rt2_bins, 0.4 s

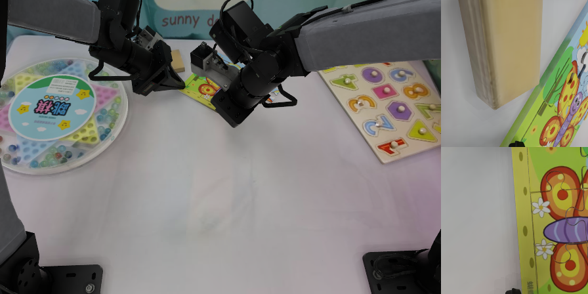R 315 1 31, 26 30 -92, 76 -66 0, 0. L 403 96 17, 14 -66 -73, 14 -72 68, 0. Camera -61 44 533, 50 -5 -86, -5 -100 3

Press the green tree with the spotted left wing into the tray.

0 127 127 121 127 131 127 255 128 128 128 128 128 128 255
